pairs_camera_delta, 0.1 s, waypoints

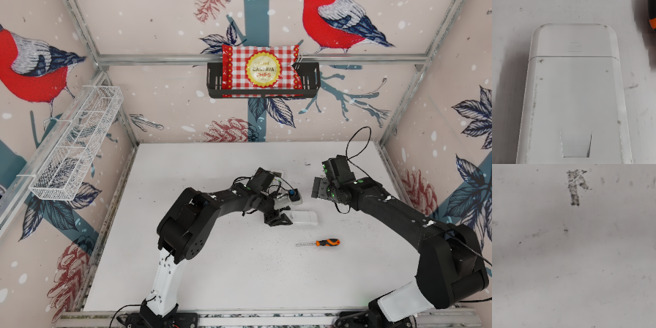R 288 91 903, 10 6 99, 98 19 -11, 85. L 148 182 926, 76 44 48, 0 74 -67, 55. Camera 885, 0 -64 -77

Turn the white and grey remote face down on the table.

R: position x=+2 y=+11 z=+5 rotation rx=-2.2 ry=+0.8 rz=-1.3 grip=+1 | L: position x=+0 y=+17 z=+23 rotation rx=+1.1 ry=+0.8 rz=+0.6 grip=-13
